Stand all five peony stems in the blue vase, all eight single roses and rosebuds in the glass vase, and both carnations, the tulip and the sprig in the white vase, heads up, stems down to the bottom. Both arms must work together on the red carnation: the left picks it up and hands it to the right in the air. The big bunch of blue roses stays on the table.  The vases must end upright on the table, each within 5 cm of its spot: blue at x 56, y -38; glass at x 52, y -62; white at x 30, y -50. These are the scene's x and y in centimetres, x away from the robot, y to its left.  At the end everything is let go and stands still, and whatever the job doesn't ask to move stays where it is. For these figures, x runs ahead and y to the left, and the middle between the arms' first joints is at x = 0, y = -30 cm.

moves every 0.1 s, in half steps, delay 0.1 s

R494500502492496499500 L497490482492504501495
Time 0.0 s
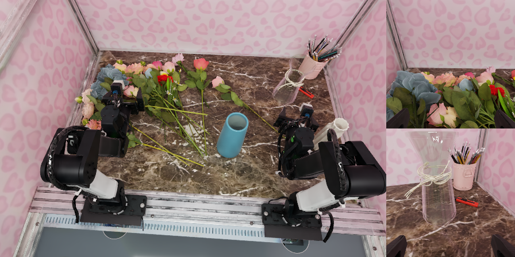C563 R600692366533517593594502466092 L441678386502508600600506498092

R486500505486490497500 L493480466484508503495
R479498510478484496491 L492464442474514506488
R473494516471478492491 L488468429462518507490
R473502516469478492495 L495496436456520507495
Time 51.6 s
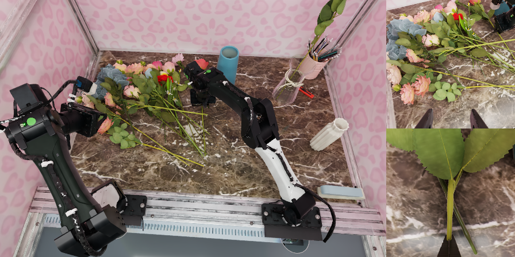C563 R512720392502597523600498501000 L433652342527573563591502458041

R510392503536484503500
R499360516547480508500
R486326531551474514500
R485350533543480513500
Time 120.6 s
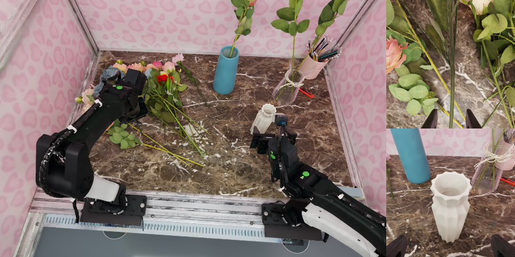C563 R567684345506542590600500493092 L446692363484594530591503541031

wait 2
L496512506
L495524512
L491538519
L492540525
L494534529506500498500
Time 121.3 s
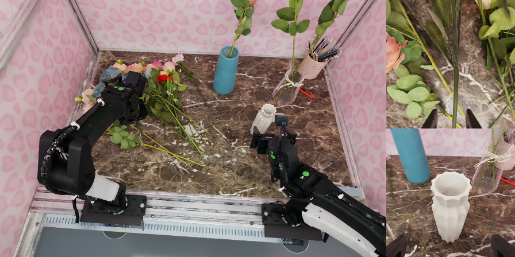C563 R567684345506542590600500493092 L444697363482595526591506542031

L498518528508502497500
L500514528508502497500
L502512524508502497500
L502516520506502498500
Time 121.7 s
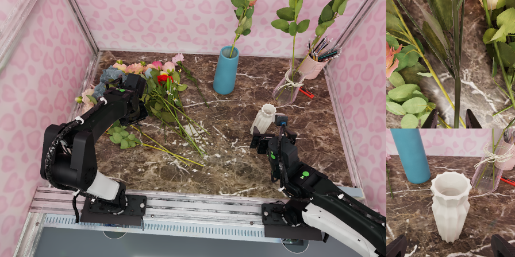C563 R567684345506542590600500493092 L444700365482595527591505541031

L499516518506500498500
L499510518506500498500
L501510518506500498500
L501512518506502498500
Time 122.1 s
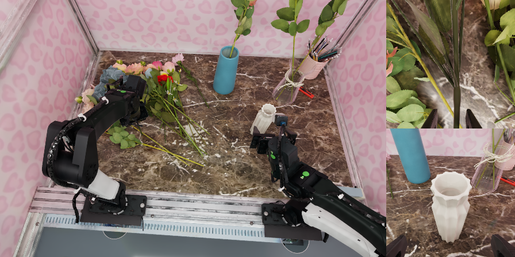C563 R567684345506542590600500493092 L443703366482595527591505541031

L501510514
L501506512
L501500512
L503498512
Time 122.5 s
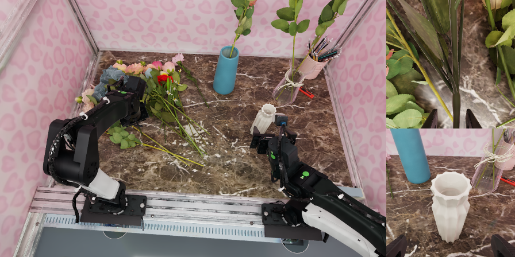C563 R567684345506542590600500493092 L443705367482594528591505541031

L501498510
L503500508
L500500506
hold
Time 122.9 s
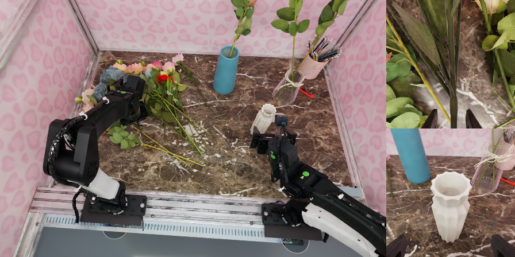C563 R567684345506542590600500493092 L443704368483594529591504541031

hold
hold
hold
L500500498500500500469
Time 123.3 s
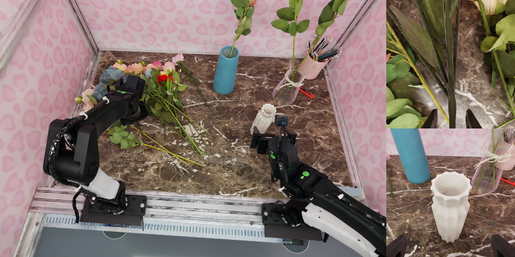C563 R567684345506542590600500493092 L443705368483594530591503541031

L500500498500498500469
L500500498500500500489
hold
hold
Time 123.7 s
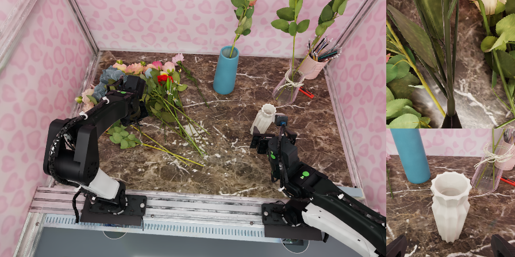C563 R567684345506542590600500493092 L443705368483594530591503541000

hold
L496498498
L490496501500502500500
L482496501500504500500
L478494502
L482494499500506498500
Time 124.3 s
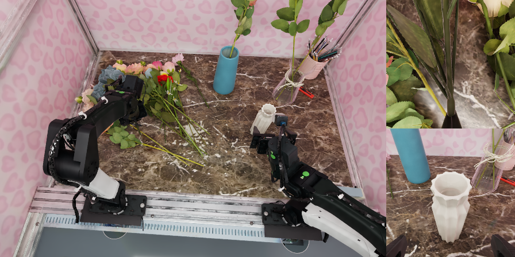C563 R567684345506542590600500493092 L442705369483594530591503540000

L484494497500508498500
L486496495500508498500
L488496495500508498500
L492496497500508498500
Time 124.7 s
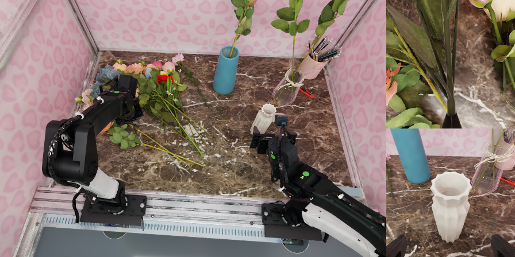C563 R567684345506542590600500493092 L438705369484594530592503538000

L492496497500508498500
L496494496
L500494496
L504494496
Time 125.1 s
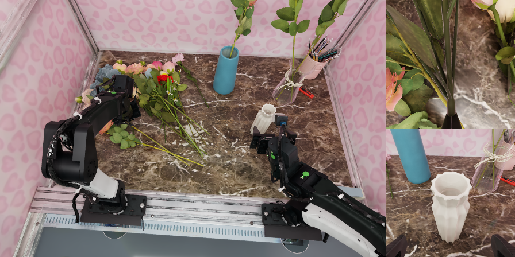C563 R567684345506542590600500493092 L436705369485594530593504536000

L504494496
L504494496
L504492496
L502492496
L502494498
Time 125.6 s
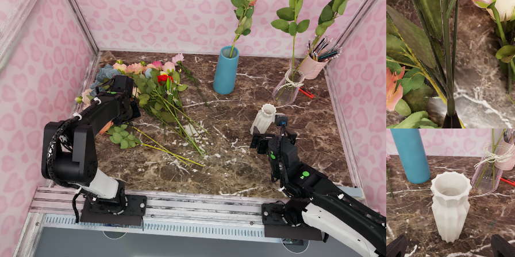C563 R567684345506542590600500493092 L437705369486594530593503535000

L500496500
hold
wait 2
L500498502500498502530
L500498502500498502530
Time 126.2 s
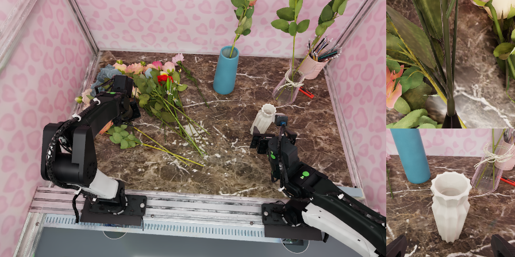C563 R567684345506542590600500493092 L437705368486594530594502535010

L500498502502498502519
L500496504
L500496504
L498498504
L500484498
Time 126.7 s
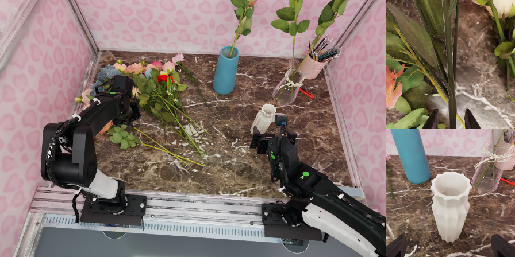C563 R567684345506542590600500493092 L437705368486594530594503535029

L504470494
L507452485
L509440483
L511444485
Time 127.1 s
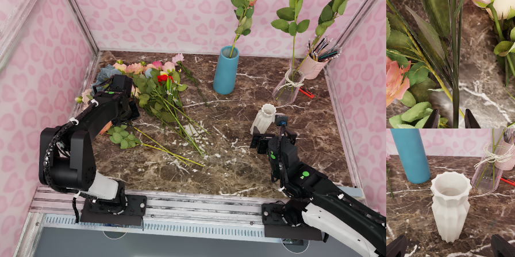C563 R567684345506542590600500493092 L437701367485594531593503536029

L509458483
L505478486
L503490490
L502494498
